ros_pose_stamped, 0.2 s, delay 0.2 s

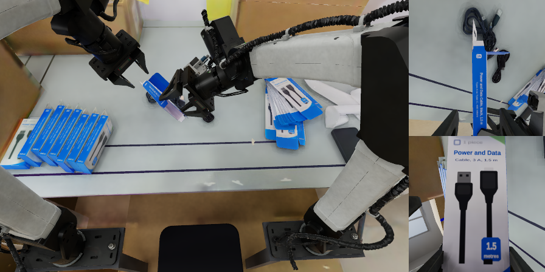R 294 47 136, -1 81 -59, -6 -59 -81, 62. L 343 128 182, 20 -35 -92, 58 -71 40, 43. Camera -75 -8 554, 55 -4 -83, -4 -100 2
right_pose: {position: {x: 0.2940, y: 0.0465, z: 0.1359}, orientation: {x: -0.891, y: 0.023, z: 0.015, w: 0.453}}
right_gripper: {position: 0.0620}
left_pose: {position: {x: 0.3429, y: 0.1280, z: 0.1820}, orientation: {x: 0.924, y: 0.323, z: 0.040, w: 0.201}}
left_gripper: {position: 0.0431}

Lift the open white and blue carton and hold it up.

right_pose: {position: {x: 0.2966, y: 0.0546, z: 0.1440}, orientation: {x: -0.875, y: 0.002, z: 0.018, w: 0.485}}
right_gripper: {position: 0.0590}
left_pose: {position: {x: 0.3430, y: 0.1281, z: 0.1821}, orientation: {x: 0.924, y: 0.323, z: 0.040, w: 0.201}}
left_gripper: {position: 0.0424}
